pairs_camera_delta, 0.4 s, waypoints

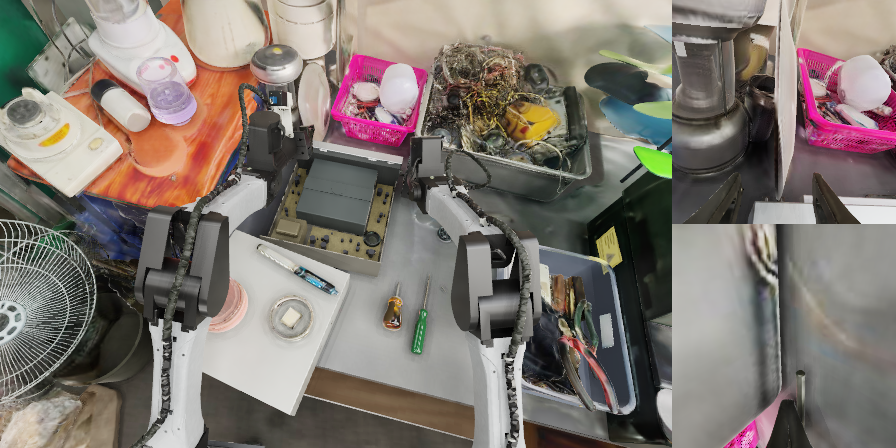R 203 -127 872, 11 -28 95, -20 93 30, 1. L -82 -223 805, 31 -61 72, 94 10 -32, 51. Camera 699, 1 -51 -86

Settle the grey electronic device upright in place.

R: position x=-10 y=+29 z=-5 rotation rx=-4.9 ry=-0.7 rz=-0.3 grip=+1 | L: position x=+2 y=-9 z=-5 rotation rx=+1.4 ry=+0.0 rz=-0.6 grip=+1
